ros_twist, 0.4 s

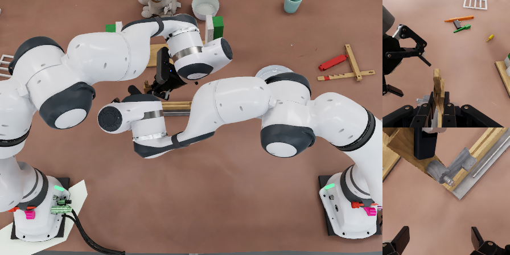R 279 220 70, 48 -3 -88, -65 -68 -34, 89. L 343 147 140, 2 72 -70, 100 -1 2, 15. Camera -298 -1 1232, 41 1 -91, -1 -100 -1

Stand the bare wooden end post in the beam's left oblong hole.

right_twist: {linear: {x: 0.000, y: 0.000, z: 0.000}, angular: {x: 0.00, y: 0.00, z: 0.00}}
right_gripper: {position: 0.089}
left_twist: {linear: {x: 0.001, y: 0.000, z: -0.007}, angular: {x: 0.00, y: 0.01, z: 0.00}}
left_gripper: {position: 0.000}
